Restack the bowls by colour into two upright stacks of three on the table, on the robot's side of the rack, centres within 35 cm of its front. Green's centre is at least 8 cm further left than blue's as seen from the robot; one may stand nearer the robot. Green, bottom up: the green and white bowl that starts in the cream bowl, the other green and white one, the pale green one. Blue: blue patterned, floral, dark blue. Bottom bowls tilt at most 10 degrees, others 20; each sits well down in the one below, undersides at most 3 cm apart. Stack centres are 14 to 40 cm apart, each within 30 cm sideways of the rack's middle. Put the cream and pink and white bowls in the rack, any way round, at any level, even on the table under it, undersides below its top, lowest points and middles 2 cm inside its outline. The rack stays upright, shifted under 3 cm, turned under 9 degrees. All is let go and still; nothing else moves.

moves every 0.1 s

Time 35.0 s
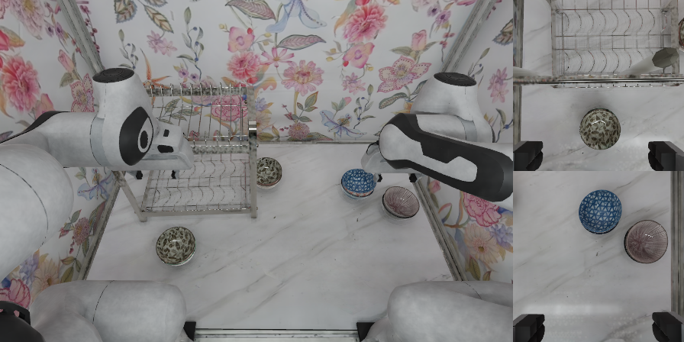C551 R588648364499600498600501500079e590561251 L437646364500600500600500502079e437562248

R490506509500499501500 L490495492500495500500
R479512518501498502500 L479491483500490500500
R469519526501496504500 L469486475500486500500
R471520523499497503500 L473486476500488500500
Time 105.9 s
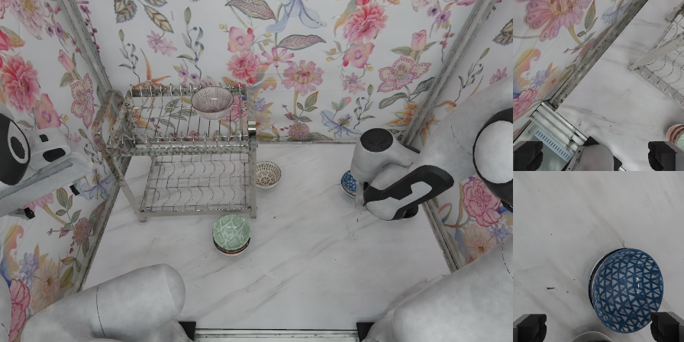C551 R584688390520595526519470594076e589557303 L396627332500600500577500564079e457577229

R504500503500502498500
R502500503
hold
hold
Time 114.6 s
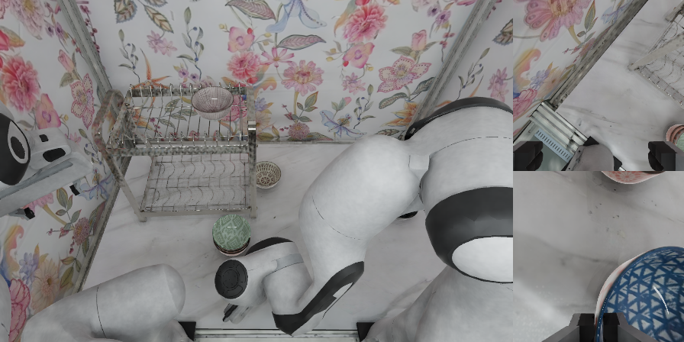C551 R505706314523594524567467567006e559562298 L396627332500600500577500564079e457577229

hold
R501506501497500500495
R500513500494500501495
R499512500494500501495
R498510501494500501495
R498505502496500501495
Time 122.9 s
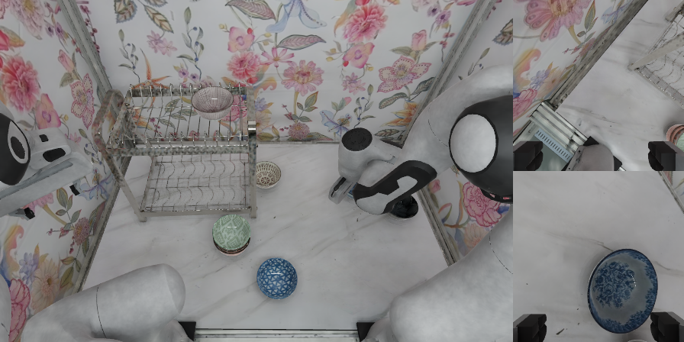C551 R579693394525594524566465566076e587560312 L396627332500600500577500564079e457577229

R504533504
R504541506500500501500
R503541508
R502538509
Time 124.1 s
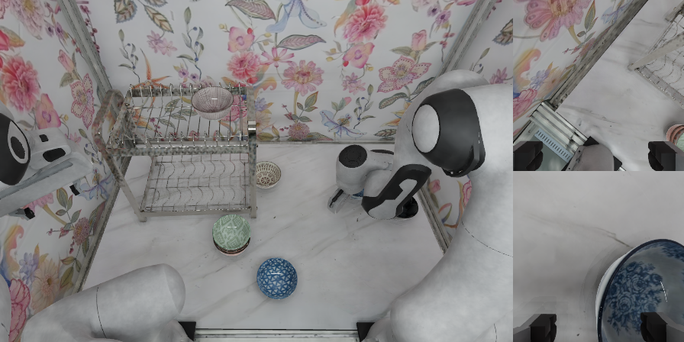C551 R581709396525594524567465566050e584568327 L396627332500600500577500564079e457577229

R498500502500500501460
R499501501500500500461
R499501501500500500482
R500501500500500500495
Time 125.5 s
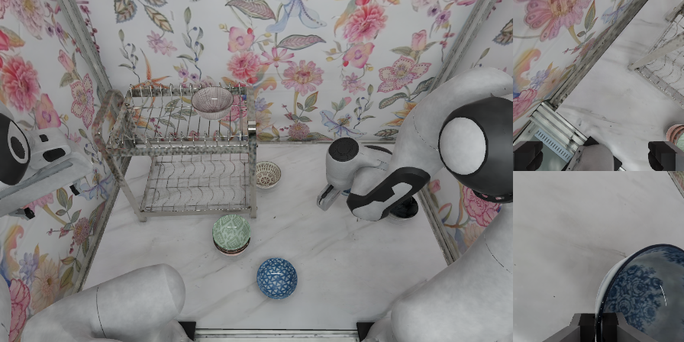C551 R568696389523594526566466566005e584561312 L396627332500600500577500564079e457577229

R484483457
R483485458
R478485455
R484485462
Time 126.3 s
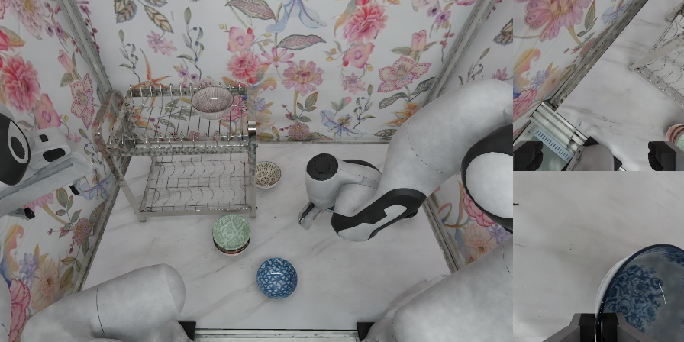C551 R551693372522594524566467567005e582557300 L396627332500600500577500564079e457577229

R487484461501502498495
R487484460500502498495
R484484456500502498495
R489485463501501497495
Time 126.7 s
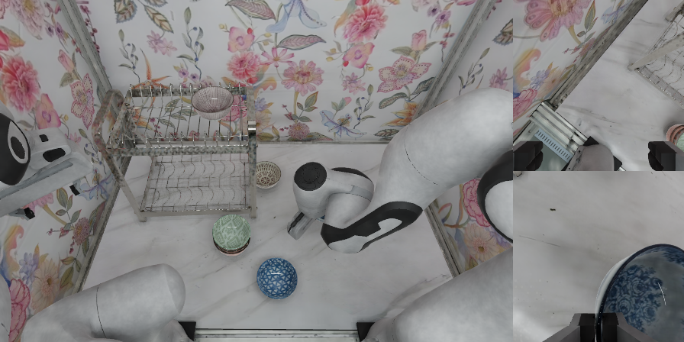C551 R543692363522595524567468567005e581556295 L396627332500600500577500564079e457577229

R489485462501501497495
R488486461501502497495
R485486457501502497495
R491487465501502497495
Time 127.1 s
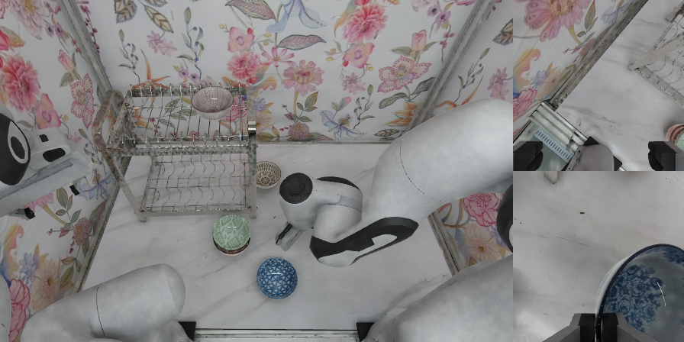C551 R535690354522595523567468567005e580555290 L396627332500600500577500564079e457577229

R491488464502501497495
R491489463502501498495
R487490460501502498495
R494490467501502497495
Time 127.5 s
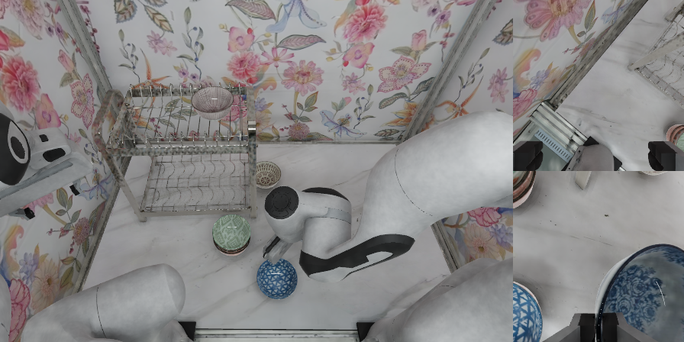C551 R527689344522595524567468567005e580555287 L396627332500600500577500564079e457577229

R493491467501501497495
R490492467502501497495
R485493464502502497495
R490493471502502497495
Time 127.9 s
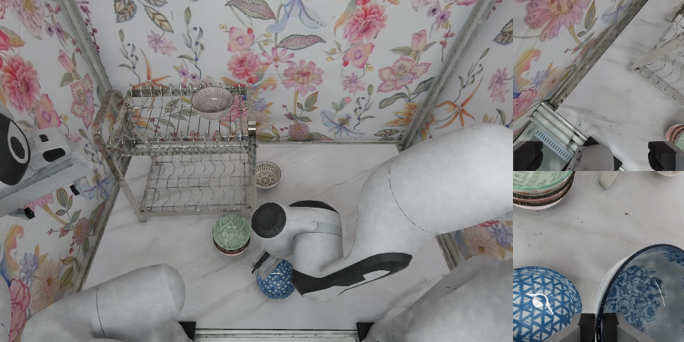C551 R520689335522595524567468567005e579555284 L396627332500600500577500564079e457577229

R487494471501501497495
R485497471501501497495
R483499469500502497495
R487501474500502497495
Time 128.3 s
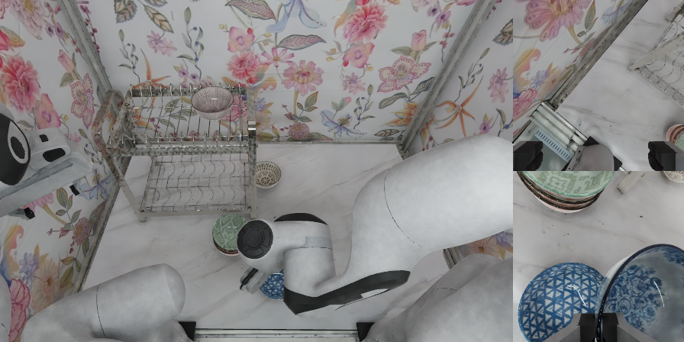C551 R513689326521594526567467567005e577555283 L396627332500600500577500564079e457577229

R488503476499502496495
R491504480499502496495
R492504482499502496495
R494503484499502496495
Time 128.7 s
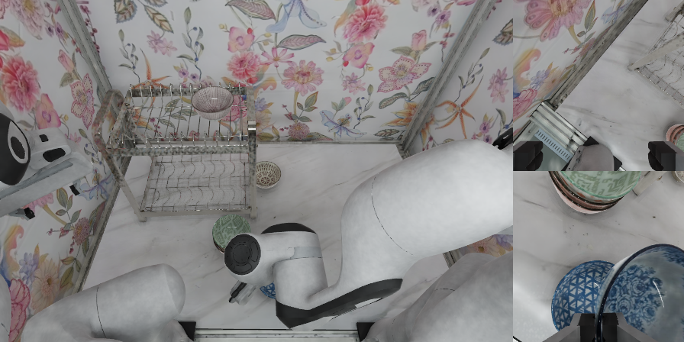C551 R508690320521594526567467567005e574556284 L396627332500600500577500564079e457577229

R496503486499502496495
R498502489499502496495
R500501490499502496495
R501500491499502496495
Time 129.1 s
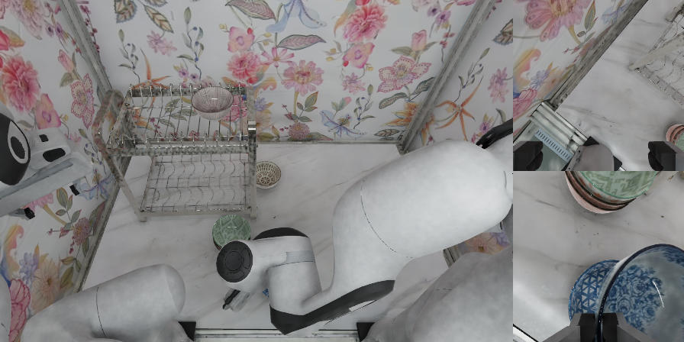C551 R505691317521595525567468567005e572556286 L396627332500600500577500564079e457577229

R501500491500502496495
R501500491500502496495
R503500493500502496495
R505499495500501496495
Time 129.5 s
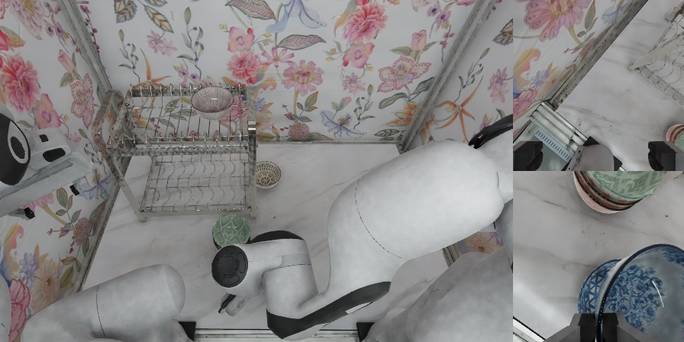C551 R503691315521595525567468567005e571557286 L396627332500600500577500564079e457577229

R507499497500501495495
R508498498500501495495
R508498498500501496495
R508498498500501496495
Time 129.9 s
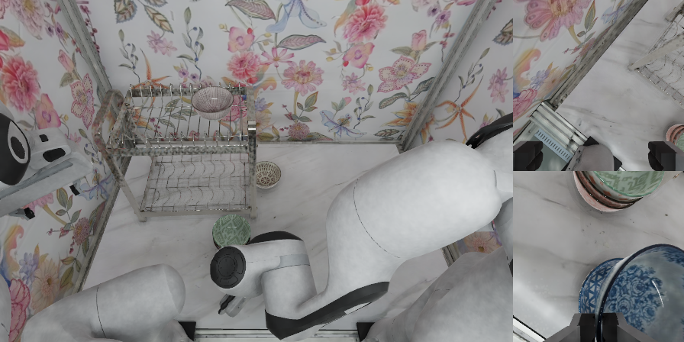C551 R504691315522594525567467566005e571557286 L396627332500600500577500564079e457577229

R506498498500501497495
R505498500
R503498501
R502498502
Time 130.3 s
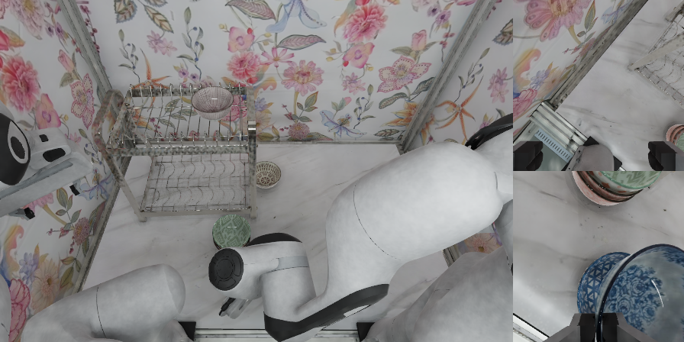C551 R505692314525594524567465566005e571557286 L396627332500600500577500564079e457577229

R501498502
R501498502
R501498502
R501498502
R501498502
R501498502
R501498502
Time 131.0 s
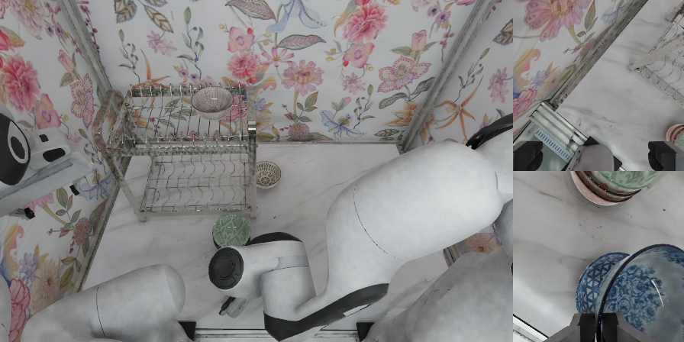C551 R505691314525594524567465566005e571557286 L396627332500600500577500564079e457577229

R501498501
hold
hold
hold
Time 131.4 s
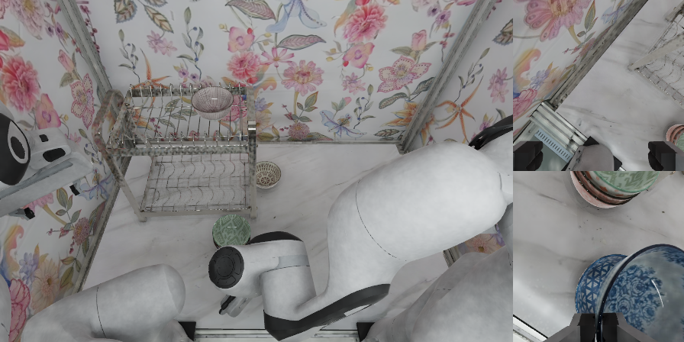C551 R505691315525594525567465566005e571557286 L396627332500600500577500564079e457577229

R502501499
R502501500
R502501500
R502501500
hold
R502511497501500499495
R502521495502500498495
R501532495503500498495
R498541495503501497495
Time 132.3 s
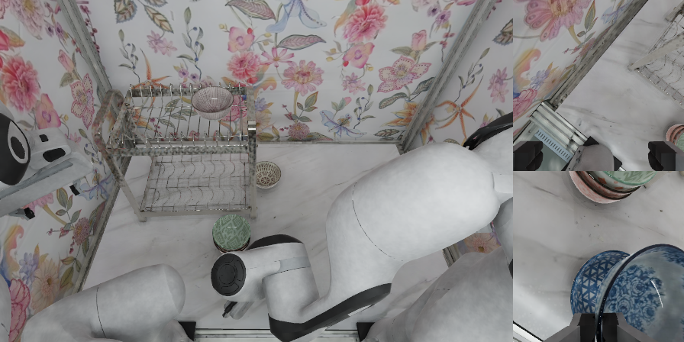C551 R507694314526592528565462566005e570557287 L396627332500600500577500564079e457577229

R496541495
R492538495
R488530498
R487524500
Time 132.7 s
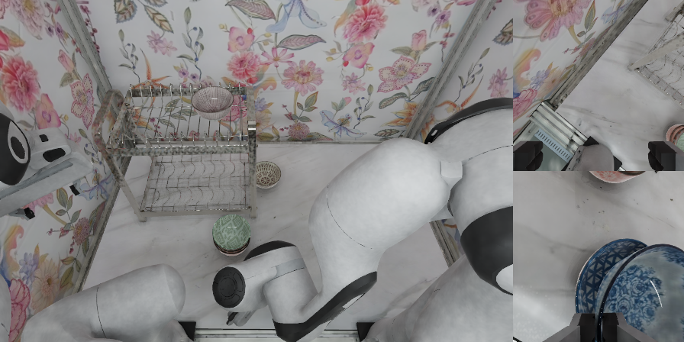C551 R508701313529591528564459565005e564560293 L396627332500600500577500564079e457577229

R487518501
R488514500
R489513499
R490512499
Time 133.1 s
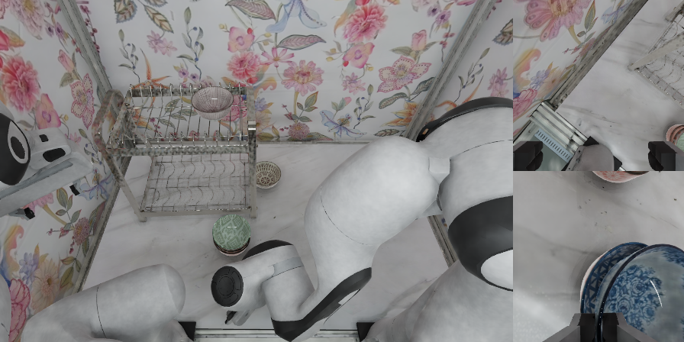C551 R508702313529592528564460565005e562560295 L396627332500600500577500564079e457577229

R490512499
R490512499
R492512498499501502527
R494510498499501501527
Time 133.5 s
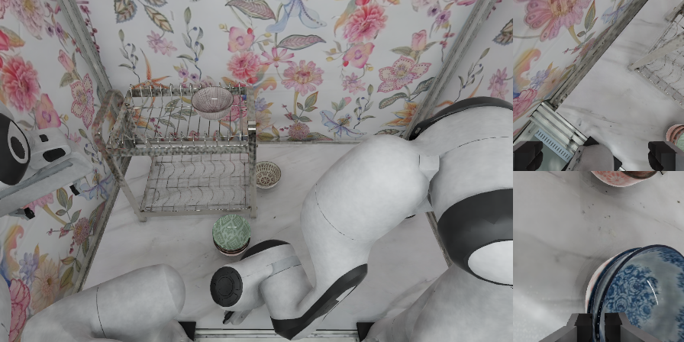C551 R506704314527592528565461565019e560561297 L396627332500600500577500564079e457577229

R497507498499501500522
R499503498
hold
R501498499
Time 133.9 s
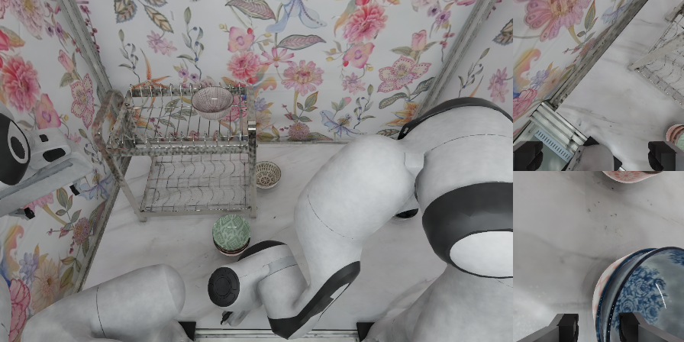C551 R505706313528592527566461565029e559562299 L396627332500600500577500564079e457577229

R502498500
R502498500
R502498500
R502498500
R502498500
R502498500
R498484497
R495469493
R494467492
R502459502501498499540
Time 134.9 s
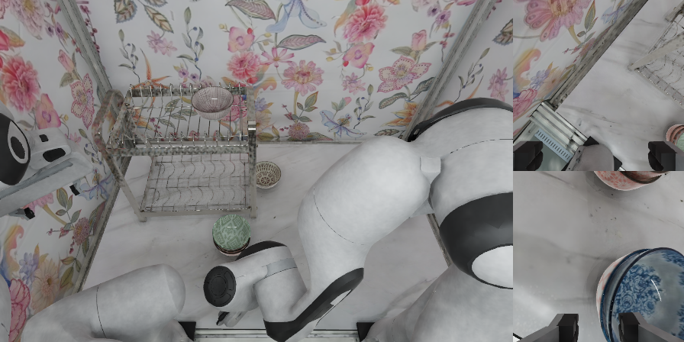C551 R503701312527593526567462564037e562561295 L396627332500600500577500564079e457577229

R511457512501498499540
R517462516500498499534
R527471524500498499513
R535480531
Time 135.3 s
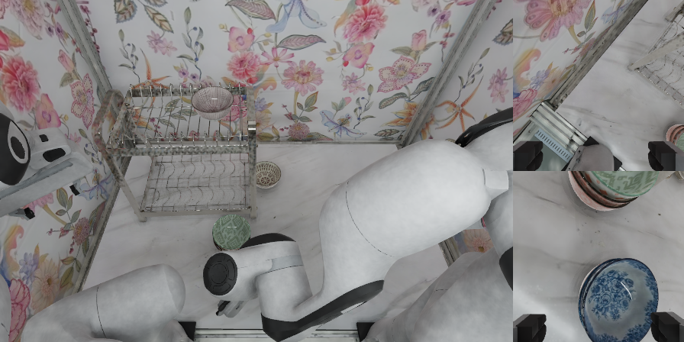C551 R504691316527592528567461564076e570557287 L396627332500600500577500564079e457577229

R540487537
R532492528
R530495528497499500500
R530496528497499501500
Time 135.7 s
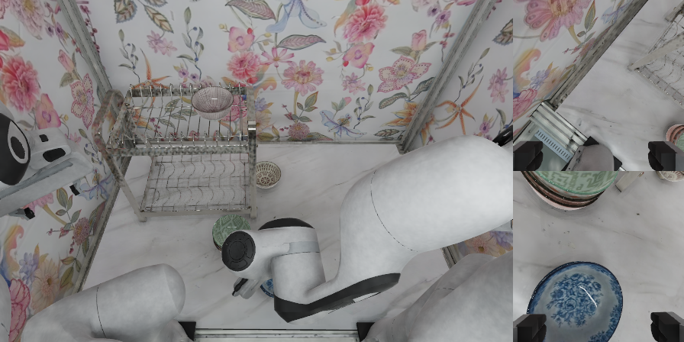C551 R513689326528592528566460563076e575556284 L396627332500600500577500564079e457577229

R534496533497499501500
R528496526
R530497528
R532498529500497501500
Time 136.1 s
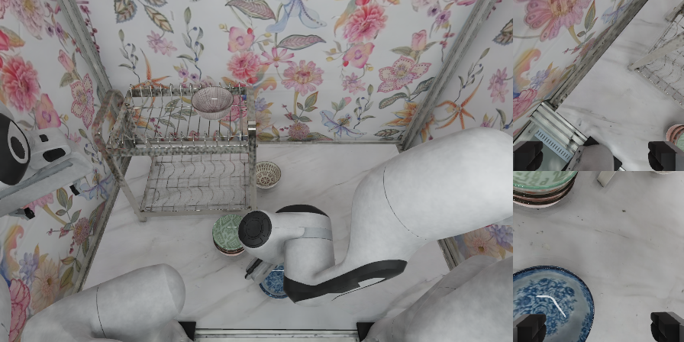C551 R520688334528592526568462563076e578555284 L396627332500600500577500564079e457577229

R536500533500497501500
R530500525499497501500
R532502525499497501500
R533503526499497500500
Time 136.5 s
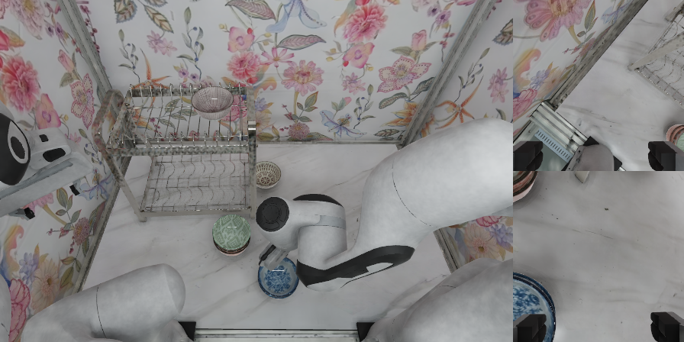C551 R528689342527593526568462563076e579555285 L396627332500600500577500564079e457577229

R538504530500497500500
R531503523499497500500
R532506522499497501500
R533509522499497501500
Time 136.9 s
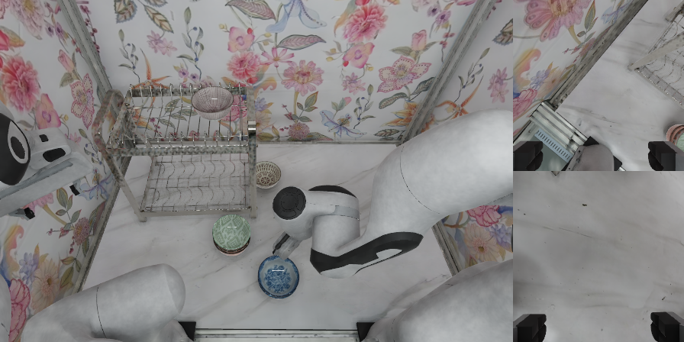C551 R537690350527592527567462563076e580555287 L396627332500600500577500564079e457577229

R538513525498497501500
R530512519498498500500
R532514518497499500500
R533515519496498500500
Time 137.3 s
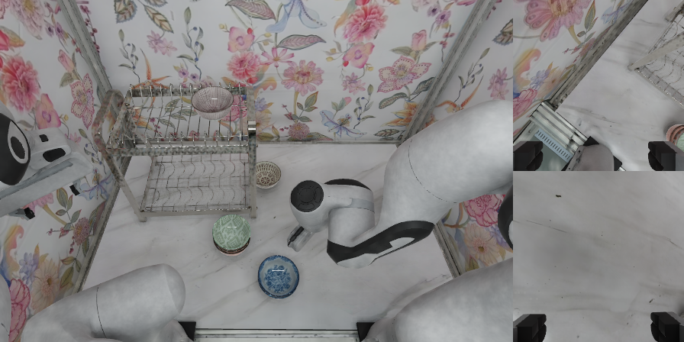C551 R546692356527592528567461563076e582555290 L396627332500600500577500564079e457577229

R538517522496498501500
R530515516496499501500
R532514515496499501500
R534512515497498501500
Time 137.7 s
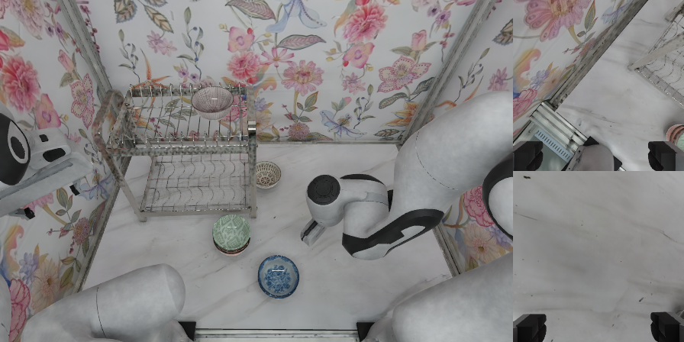C551 R556695361526592527567462563076e583556294 L396627332500600500577500564079e457577229

R540510518497498501500
R532508514497498501500
R535507513497498501500
R537505512497498500500
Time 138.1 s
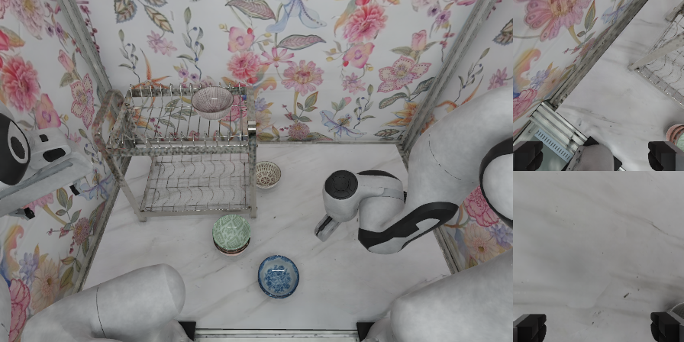C551 R566696365526593527568462563076e585556297 L396627332500600500577500564079e457577229

R543504513497498500500
R534504510497498501500
R536503509497498501500
R539502508497497501500 Le495501498
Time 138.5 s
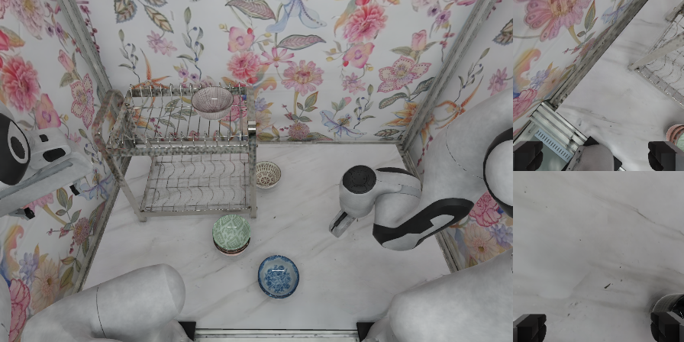C551 R577695368526593526568463563076e588556297 L396627332500600500577500564079e457577229

R545500509497497501500 Le495501497
R535500507498497501500
R537499507498498501500
R539498508 L498500499
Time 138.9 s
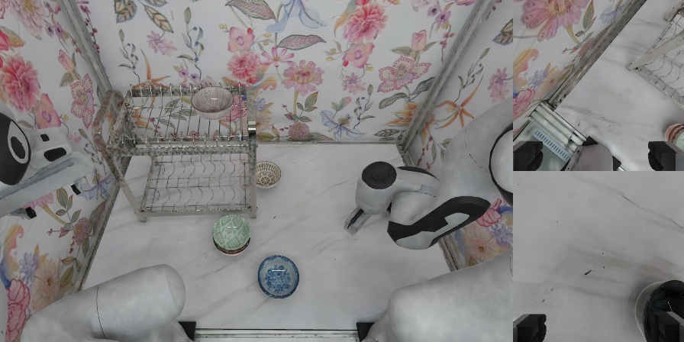C551 R588695370526593525568464564076e591556297 L397627333501600500577499564079e456577228

R543497509498497501500 L498499499
R536497509499497501500
R533497508
R528498508
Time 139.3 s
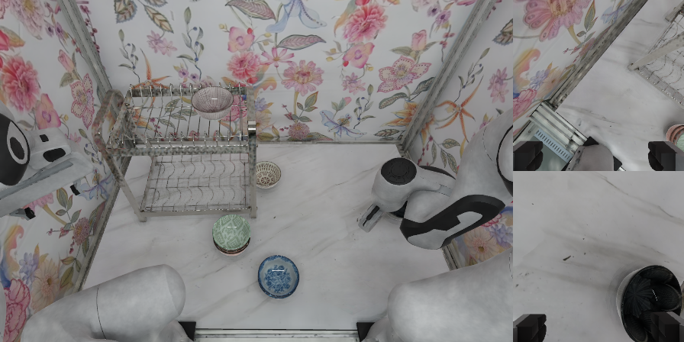C551 R598694371525594525569465564076e594556297 L396627332500600500577500564079e456578228

R526498507
R524499507
R521500507499497500500
R518500506499497500500
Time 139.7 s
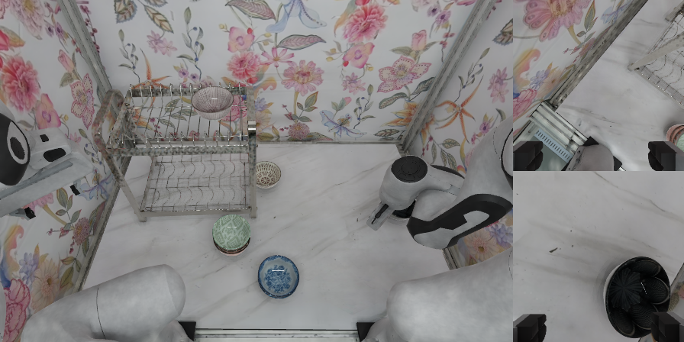C551 R603693372525594525568465564076e595556297 L396627332500600500577500564079e456578228

R516501506499497500500
R516501505
R516502505
R516502505
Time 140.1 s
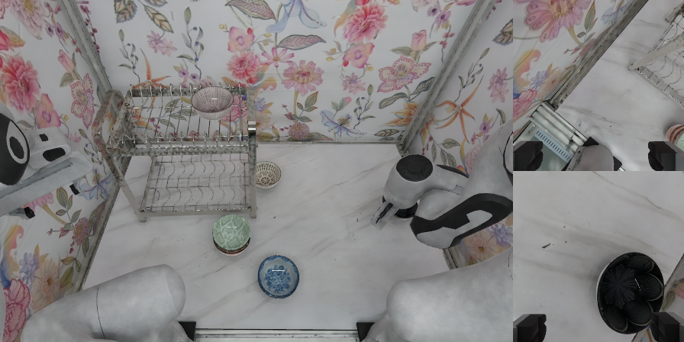C551 R606692372525593525568464564076e596556296 L396627332500600500577500564079e456578228

R513502505
R510503505498497500500
R508503504498497500500
R507504504
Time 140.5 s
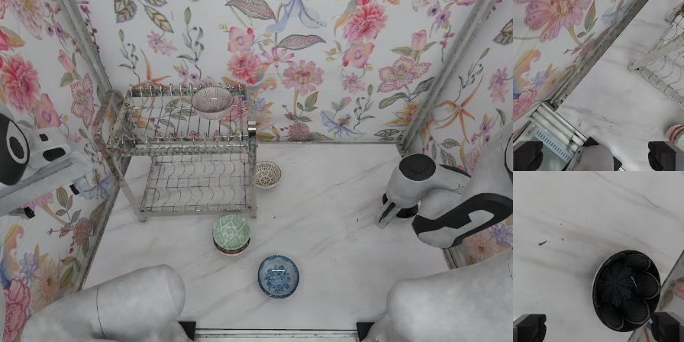C551 R608692373525593525568464565076e596556296 L396627332500600500577500564079e456578228

R507504504
R507504504
R506504504
R503504503
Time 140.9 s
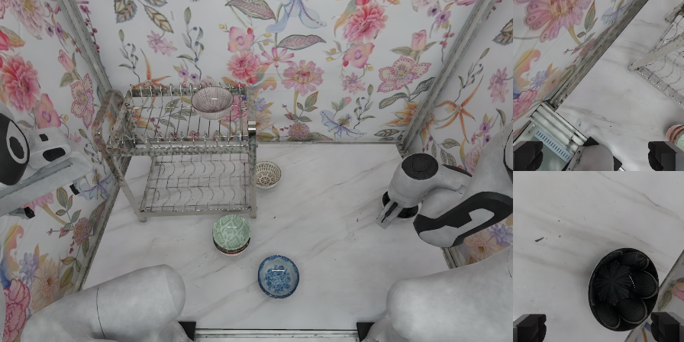C551 R610692373525594524566465566076e596556297 L396627332500600500577500564079e456578228

R500503502
R498501501
R497500500
R498498500
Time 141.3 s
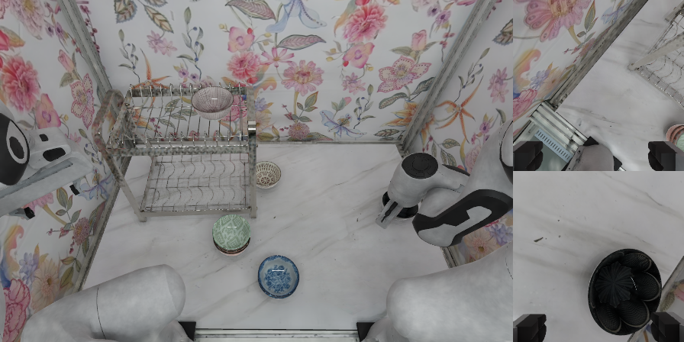C551 R609693374524594524566466567076e596557299 L396627332500600500577500564079e456578228

R499498499
R500498499
R501498499
R501498499
R501498499
R500498499
R500498499
R500498499
R500498499
R500498499
R500498499
R500498499
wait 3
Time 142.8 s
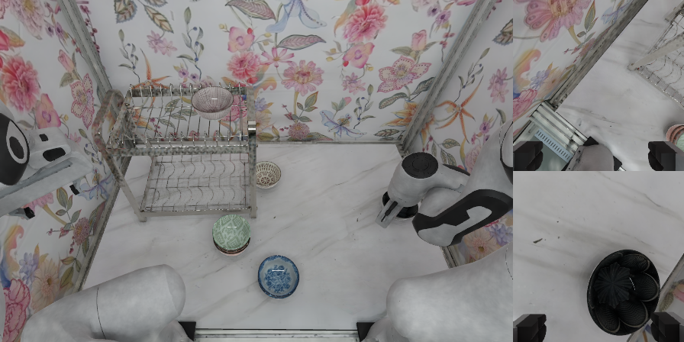C551 R609693374524594524567466566076e596557299 L396627332500600500577500564079e456578228

hold
R500500498
R500501498
R501512499
R503523501
R505534503
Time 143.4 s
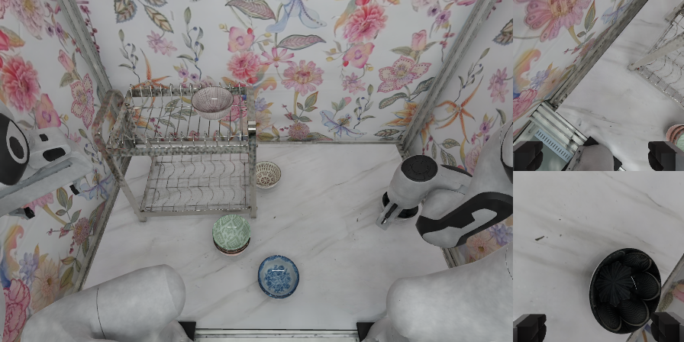C551 R609694373526593525565464567076e597557300 L396627332500600500577500564079e456578228

R507543508
R507546513499502503500
R506547516498501503500
R504541515498501504500
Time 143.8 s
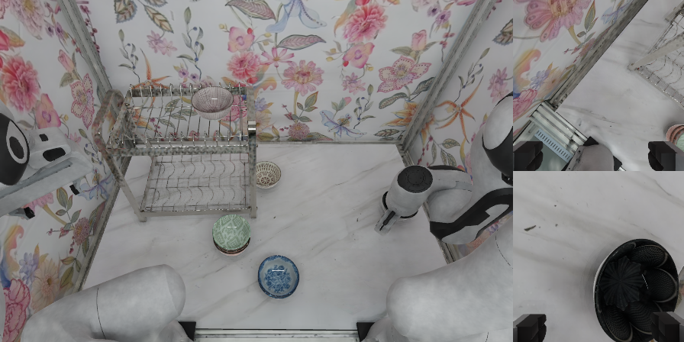C551 R611702373527593526566463566076e598560310 L396627332500600500577500564079e456578228

R502534513498501503500
R500524511499500503500
R499517509499500503500
R499512508500500503500
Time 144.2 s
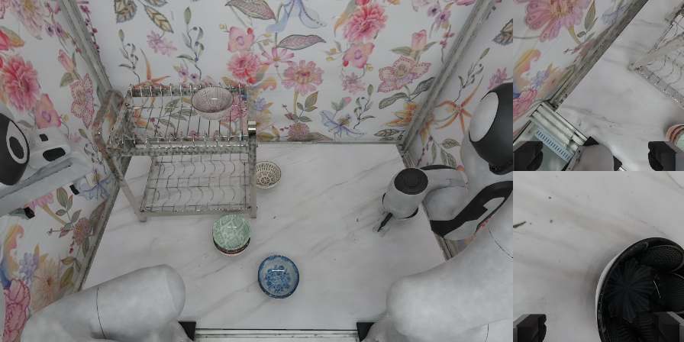C551 R612707374527593525566464566076e599563317 L396627332500600500577500564079e456578228

R499511507500500503500
R499511506500501503460
R499511506500501503460
R500511505499501502460
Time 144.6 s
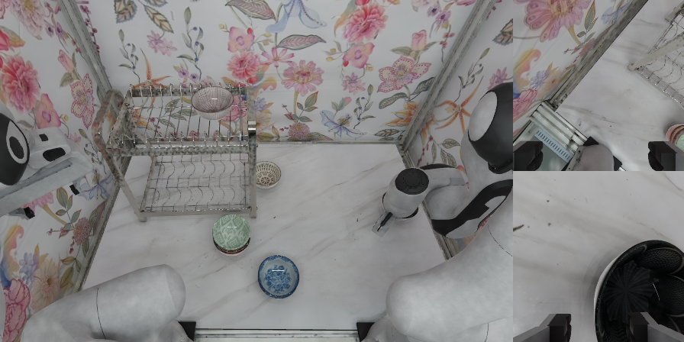C551 R612707375525593525566464566029e600564318 L396627332500600500577500564079e456578228

R500510504499500502460
R500507502499500501482
R500504501
R501503499
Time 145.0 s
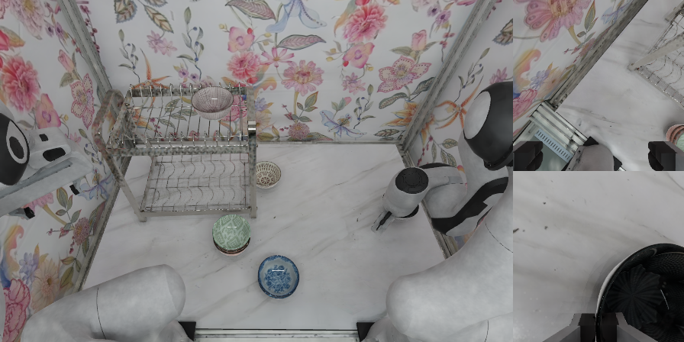C551 R612709376524594525567465566005e600565321 L396627332500600500577500564079e456578228

R500502498
R500488498
R500473497
R485457495
